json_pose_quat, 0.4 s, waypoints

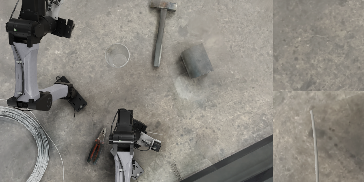R 178 -151 203, 34 -34 -88, -88 -44 -17, 2. L 218 406 312, 39 23 -89, 50 -86 0, 92. Camera 241 -27 1134, 3 4 -100, 76 -65 0
{"right": {"position": [0.178, -0.151, 0.203], "rotation": [0.051, 0.814, -0.526, 0.240], "gripper": 0.002}, "left": {"position": [0.218, 0.406, 0.312], "rotation": [0.062, -0.939, -0.252, -0.225], "gripper": 0.092}}

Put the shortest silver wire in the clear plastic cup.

{"right": {"position": [0.201, 0.007, 0.233], "rotation": [-0.135, 0.859, -0.447, 0.211], "gripper": 0.000}, "left": {"position": [0.218, 0.405, 0.312]}}
